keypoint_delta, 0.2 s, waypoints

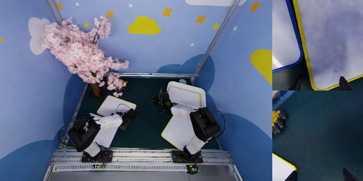R 164 801 540, -36 64 68, 80 59 -12, 63. L -81 866 366, -7 93 37, 49 -29 82, 56. Camera 888, 1 78 63, 100 -1 0

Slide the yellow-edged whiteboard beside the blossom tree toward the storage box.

R468504522457517429454499486 L500503501497500502494501493
